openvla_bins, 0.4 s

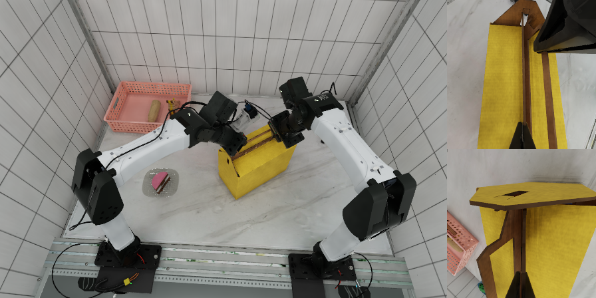R 168 -39 799, -22 24 95, 49 87 -11, 2. L 65 -17 775, 62 20 76, 53 60 -60, 2. Camera 856, 1 -56 -83

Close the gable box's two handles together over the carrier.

128 129 130 126 129 127 0 128 131 132 126 128 128 0
